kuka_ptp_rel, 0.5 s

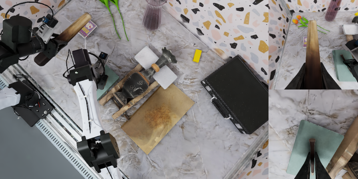R joints 62 146 132 -67 7 39, 276 147 37, 19 7 -98, 36 -93 0, 12. L joints 7 53 42 -35 4 6, 277 332 170, 71 1 -71, 1 -100 -1, 37. Camera 247 -101 872, 12 12 -99, 69 -72 0

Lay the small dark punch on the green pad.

R: PTP_REL {A1 0.06, A2 0.14, A3 0.21, A4 -0.19, A5 0.08, A6 0.02}
R: GRIP(28.0)
L: PTP_REL {A1 0.11, A2 -0.04, A3 -0.21, A4 0.17, A5 0.04, A6 0.00}
L: GRIP(0.0)
